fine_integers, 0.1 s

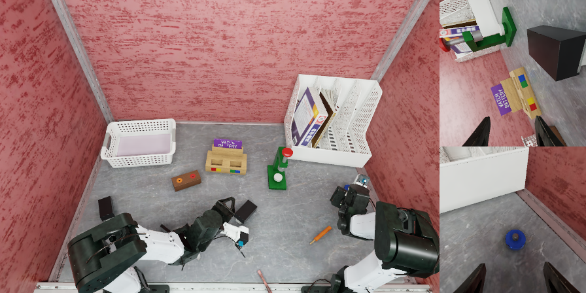R 345 -444 46, 74 -45 -51, -52 -86 0, 68. L 264 23 105, 81 -49 -33, -15 38 -91, 49. Camera -128 71 884, 64 -2 -77, 0 -100 2
34477,-44380,4625,24242,-6749,13836,6776,26450,2333,10488,-8033,19641,-12051,4941

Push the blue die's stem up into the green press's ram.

34569,-44470,4931,24180,-6729,13961,6812,26454,2330,10482,-8028,19639,-12049,5052
